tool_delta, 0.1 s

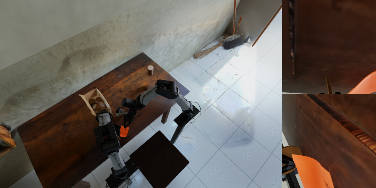R -120 1135 439, -42 59 -69, 28 81 51, 0. L -165 1120 353, 32 92 -23, 59 0 81, 13. Camera 1147, 0 84 54, 100 0 0

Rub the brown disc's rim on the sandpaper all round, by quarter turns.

R495512503495499503500 L504499497501499500499
